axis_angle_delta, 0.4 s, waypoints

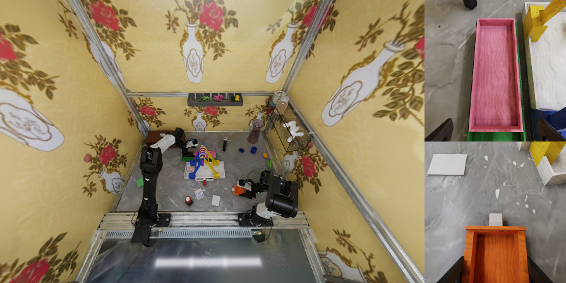R 169 -246 28, 12 71 -70, 99 -17 0, 63. L 456 97 81, 2 -67 -74, -100 -3 0, 86. Camera -134 -53 893, 65 0 -76, 0 -100 -1

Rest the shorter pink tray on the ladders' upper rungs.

right position: 0.1 0.0 0.2; rotation: -0.09 0.99 0.10 0.1; gripper: 8.4
left position: -0.1 -0.2 -3.3; rotation: 0.95 -0.22 -0.20 0.4; gripper: 8.6
